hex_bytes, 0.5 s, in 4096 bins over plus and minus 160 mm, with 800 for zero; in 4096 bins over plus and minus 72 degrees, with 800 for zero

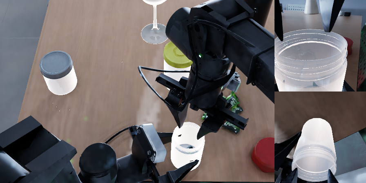R 70 590 339, -13 98 -15, 80 1 -61, 36. L 60 662 333, 92 3 39, 39 2 -92, 63. Camera 705, -4 81 59, 100 5 0

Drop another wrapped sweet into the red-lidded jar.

AB286D6FD7FC9266D89447FB800800800800800BD8
